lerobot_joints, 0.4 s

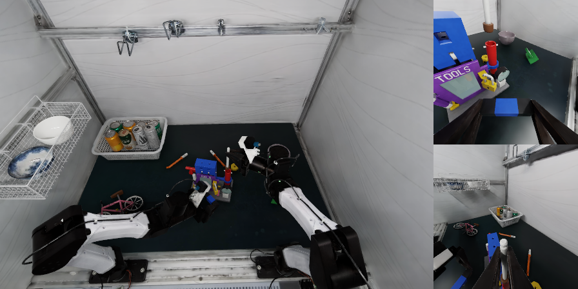R joints 10 69 40 27 -48 -3, 324 -113 286, 51 86 -3, 86 -51 2, 9. L joints -61 82 32 25 -6 -7, 217 -35 126, 54 -73 -42, -78 -62 8, 72. Camera -138 -58 879, 65 -1 -76, -2 -100 -1
{"right_j1.pos": 10.2, "right_j2.pos": 69.2, "right_j3.pos": 39.8, "right_j4.pos": 27.3, "right_j5.pos": -48.5, "right_j6.pos": -2.6, "right_grip.pos": 10, "left_j1.pos": -60.7, "left_j2.pos": 81.7, "left_j3.pos": 31.8, "left_j4.pos": 25.1, "left_j5.pos": -5.9, "left_j6.pos": -7.5, "left_grip.pos": 81}

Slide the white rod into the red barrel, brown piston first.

{"right_j1.pos": 10.1, "right_j2.pos": 70.4, "right_j3.pos": 37.9, "right_j4.pos": 30.3, "right_j5.pos": -46.4, "right_j6.pos": -1.5, "right_grip.pos": 0, "left_j1.pos": -63.0, "left_j2.pos": 85.7, "left_j3.pos": 35.6, "left_j4.pos": 24.5, "left_j5.pos": -13.6, "left_j6.pos": -8.8, "left_grip.pos": 69}
